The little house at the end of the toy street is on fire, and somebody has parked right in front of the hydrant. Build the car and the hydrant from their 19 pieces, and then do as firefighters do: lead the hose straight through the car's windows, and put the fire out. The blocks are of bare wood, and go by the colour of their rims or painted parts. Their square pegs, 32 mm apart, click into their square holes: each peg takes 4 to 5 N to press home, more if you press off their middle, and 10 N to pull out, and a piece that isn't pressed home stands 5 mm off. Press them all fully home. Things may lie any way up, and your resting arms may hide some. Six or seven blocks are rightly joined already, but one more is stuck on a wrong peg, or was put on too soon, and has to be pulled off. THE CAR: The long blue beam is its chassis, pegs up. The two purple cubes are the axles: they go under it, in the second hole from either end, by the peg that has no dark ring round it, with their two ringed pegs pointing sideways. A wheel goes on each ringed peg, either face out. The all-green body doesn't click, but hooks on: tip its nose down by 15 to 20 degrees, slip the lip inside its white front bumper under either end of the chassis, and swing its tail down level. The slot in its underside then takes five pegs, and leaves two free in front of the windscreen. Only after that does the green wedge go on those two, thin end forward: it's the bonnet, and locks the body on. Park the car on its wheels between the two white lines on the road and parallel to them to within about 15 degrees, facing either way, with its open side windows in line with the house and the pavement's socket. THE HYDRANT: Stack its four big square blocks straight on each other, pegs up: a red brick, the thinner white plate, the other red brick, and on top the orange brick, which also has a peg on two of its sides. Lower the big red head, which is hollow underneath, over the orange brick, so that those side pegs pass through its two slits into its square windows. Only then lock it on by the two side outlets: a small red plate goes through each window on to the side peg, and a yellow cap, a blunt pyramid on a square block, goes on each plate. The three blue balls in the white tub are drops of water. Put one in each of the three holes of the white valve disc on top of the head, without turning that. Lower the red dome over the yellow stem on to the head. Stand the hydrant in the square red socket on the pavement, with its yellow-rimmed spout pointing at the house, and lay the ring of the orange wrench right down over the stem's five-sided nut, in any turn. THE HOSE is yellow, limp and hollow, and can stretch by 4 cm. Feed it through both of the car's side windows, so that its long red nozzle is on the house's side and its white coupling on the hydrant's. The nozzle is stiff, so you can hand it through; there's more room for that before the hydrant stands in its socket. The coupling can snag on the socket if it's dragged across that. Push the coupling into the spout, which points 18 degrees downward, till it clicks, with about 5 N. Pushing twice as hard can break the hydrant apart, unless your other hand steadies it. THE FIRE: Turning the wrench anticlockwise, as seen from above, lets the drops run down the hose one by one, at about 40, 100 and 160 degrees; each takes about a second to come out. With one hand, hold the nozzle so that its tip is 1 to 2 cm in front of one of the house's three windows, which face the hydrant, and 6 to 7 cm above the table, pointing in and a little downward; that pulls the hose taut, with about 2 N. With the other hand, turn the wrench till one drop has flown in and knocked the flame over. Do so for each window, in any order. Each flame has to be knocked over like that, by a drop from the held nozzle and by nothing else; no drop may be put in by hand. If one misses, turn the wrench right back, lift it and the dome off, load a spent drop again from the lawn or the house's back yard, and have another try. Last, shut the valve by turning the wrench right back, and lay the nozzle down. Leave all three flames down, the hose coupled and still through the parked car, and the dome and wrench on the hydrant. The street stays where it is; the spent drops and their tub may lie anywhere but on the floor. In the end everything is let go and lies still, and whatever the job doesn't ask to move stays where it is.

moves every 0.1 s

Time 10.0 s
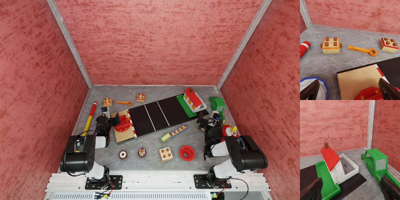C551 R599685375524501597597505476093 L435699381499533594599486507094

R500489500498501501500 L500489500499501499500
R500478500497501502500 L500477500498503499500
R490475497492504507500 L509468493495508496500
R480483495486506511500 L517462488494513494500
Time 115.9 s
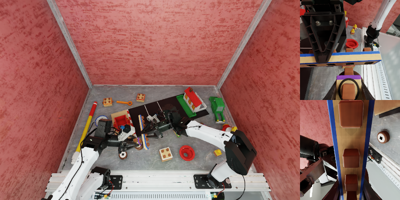C551 R491672330410534474538591486031 L487672319594534507516475404031

R502501501
R502501501
R502501501
R502501502
R502501502
R502501501
R502501501
R502501501
R502501501
R502501501
R502501501
R502501501
hold
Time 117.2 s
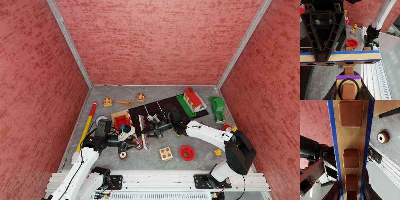C551 R491672330410534474538591486031 L487672319594534508517475405031

hold
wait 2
L502500500
L504500500
L504500501
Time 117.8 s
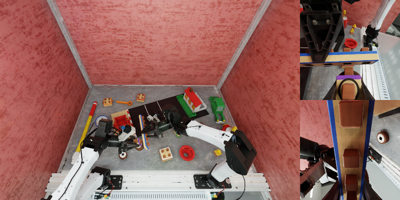C551 R491672330410534474538591486031 L488672318594534507516474405031

L503500503
L502501504
L502501504
L502501504
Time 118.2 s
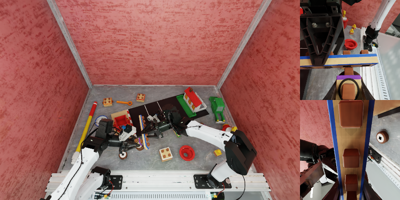C551 R491672330410534474539591485031 L488671318594534506516474405031

L502502503
L502501503
L502501503
L502500504
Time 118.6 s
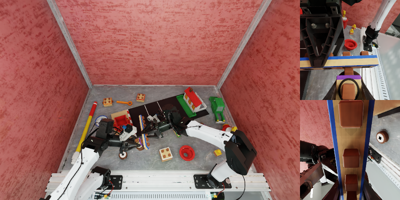C551 R491672330410534474539591485031 L489671318594534506516474405031

L502500504
L503499504
L504498504
L504497504
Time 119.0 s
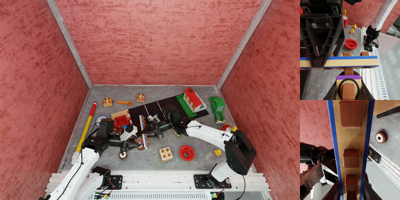C551 R492673330410535474539591484031 L490672319593535507517473405031

R498498499 L504496504
R498498500 L504497504502500498490
R498498500 L504498504503500498490
R498498500 L504498503503500498490
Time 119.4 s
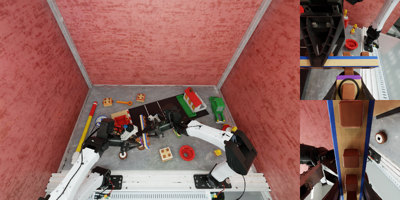C551 R492673331410535475539591484031 L490672319593535507518472406031

R498498499 L503498503503501498490
R497497499 L503498503503501498490
R497497499 L503497503503501498490
R497498499 L503497503503501498490
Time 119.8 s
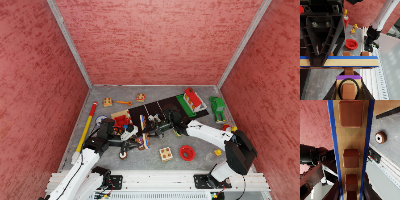C551 R492673331410535475539591484031 L490672319593535508518472406031

R497497499 L503497503503501498490
R497498499 L502497503503501498490
R497498499 L502497503504501498490
R497498499 L502497503504501498490
R497498499 L502497503504501498490
R497498499 L502497503503501498490
R497498499 L503497503503501498490
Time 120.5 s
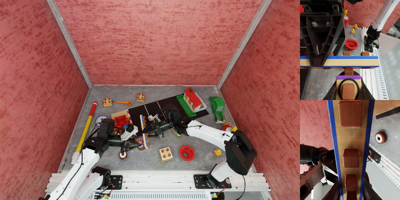C551 R492673331410535475539591484031 L490672319593535508518472406031

R497498499 L502497503503501498490
R497498499 L502497503503501498490
R498498499 L502497503503501499490
R498499499 L502496503503501498490
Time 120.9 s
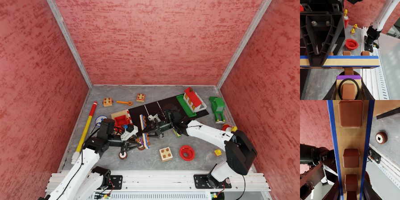C551 R492673331410534475539591484031 L490672319593535508518472406031

R498499499 L502496503503501498490
R498499499 L496499501503501499490
R498499499 L490502500503501499490
R498499499 L486503498503502499490
L485504496
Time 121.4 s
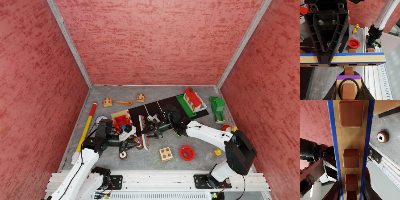C551 R491672330410534474538591486031 L487673320593535510519475405031

R502500504 L488503493500503499490
R502501504 L492499492500503498490
R501501503 L496496493501503498490
R501501502 L500493495501503498490
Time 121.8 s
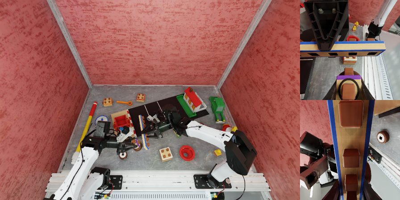C551 R491672330410534474538591486031 L485675319593536509519474405031

R501501502 L502492498501502498490
R501501503 L505491499501502497490
R501501503 L506490500
R501501503 L507490501
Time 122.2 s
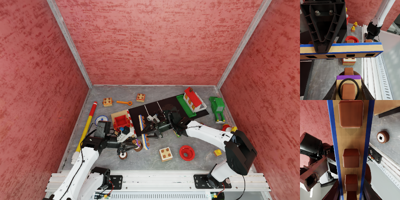C551 R491672330410534474538591486031 L486675318593535507517475405031

R501500502 L506491502
R501501503 L504493502
R501501502 L503495502
R501501502 L501496502
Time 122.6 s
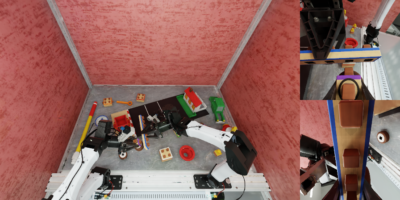C551 R491672330410534474538591486031 L487673318594534507516475404031

L501497502
L500498502
L500498502
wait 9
L502498501
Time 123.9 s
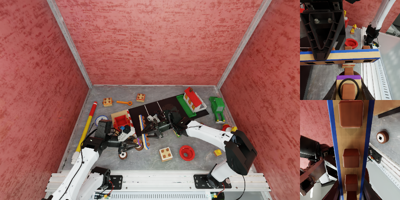C551 R491672330410534474539591485031 L487673319594533507516475405031

L504498501
L505499501
L504499502
L503500502
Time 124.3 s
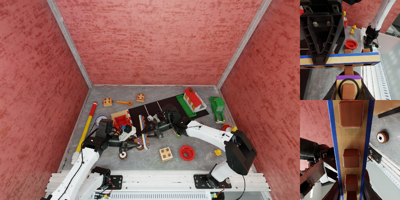C551 R491672330410534474539591485031 L488672319594533507516475404031

L502501502
L502501501
L502501501
hold
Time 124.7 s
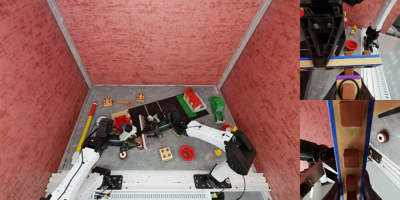C551 R491672330410534474539591485031 L489672319594533507516475405031

L501501500
L502500501
L502500501
L503499501
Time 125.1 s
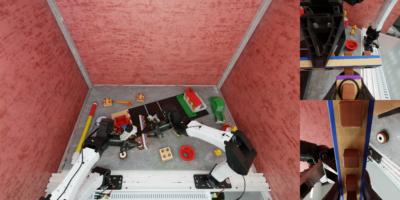C551 R492672330410534474538591485031 L489672319594534507516474405031

L503498501
L504497501
L504496501
L503498501
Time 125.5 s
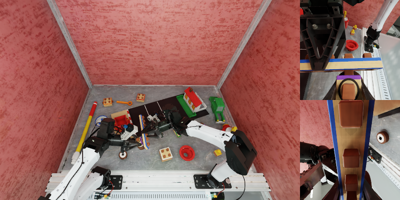C551 R491672330410534474538591485031 L490671320594534507517474405031

L502499501
L502499501
hold
hold
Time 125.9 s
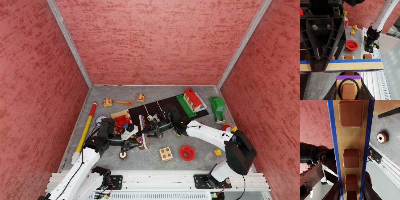C551 R491672330410534474538591485031 L491671320594534507517474405031

hold
L503498501501500500490
L505496501
R499502499 L506493501502500499490
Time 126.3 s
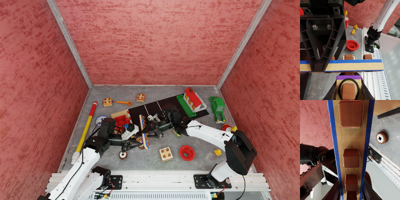C551 R492672331410534474539591485031 L491671320593535508518474405031

R498502499 L505490501503501498490
R496504498 L505486501505502497490
R494506497501500499490 L506482501507503496490
R494508497 L506479501509502491490
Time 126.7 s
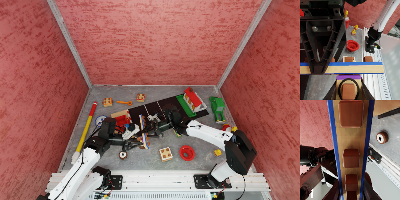C551 R492672331410534474538591485031 L492671320593535508518474405031

R493510496 L506476501510501486490
R494510496 L505478501509499488490
R494510496 L506478502508498490490
R495509497 L507477503507502499490
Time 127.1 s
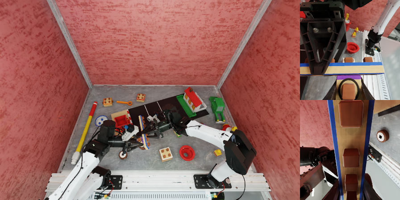C551 R492672330410533472539591484031 L492671319594532511520473406031

R495508499 L507476505507505507490
R494508499502502498490 L507476505509510505490
R494509500502502497490 L505477504512514500490
R493513496502502496490 L504481500513512492490
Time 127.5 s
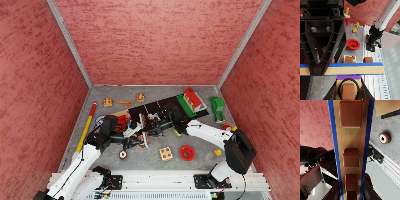C551 R492671332409531474536592485031 L492670322591540508519474405031

R492515491501501495490 L504483495511508487490
R494512490500499496490 L503488493507504489490
R497509490499499496490 L503492492504501491490
R498509492499499497490 L504492495503502494490
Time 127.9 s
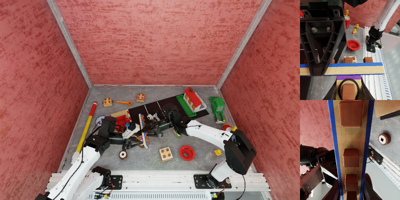C551 R491671331409532474537592485031 L492670321593537509519475405031

R500506495 L503495496502502495490
R501504497 L502497497502502496490
R501502498 L501499497501501497490
R502501499500501499490 L500501497500501498490
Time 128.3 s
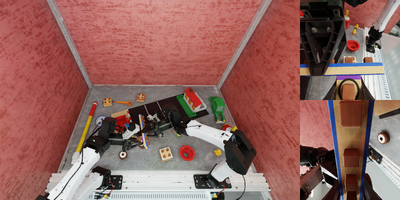C551 R491672331409533474538591485031 L492671321593536509519475405031

R502500499 L499503497499501499490
R503499499 L499504497
R503499500 L499505496498501499490
R503499499 L499505496
R503499499 L499505496
R502499499 L499505496
R502499499 L499505496
R502499498 L499505496
R502498499 L499504496
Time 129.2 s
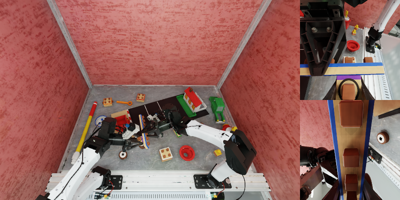C551 R491672331409534474538591485031 L492671321593536509519475405031

R502498499 L499504496
R502497499 L499503496
R502497498 L500503496
R502497498 L500503497
R502496498 L500503497
R502497498 L500503497
R502496498 L500503497
R502496498 L500502497
R502496498 L500502497
R502496498 L500502497
R502496498 L500502497
R502496498 L500502497
R502496498 L499502497
R502497498 L499502498
R502497498 L499502498
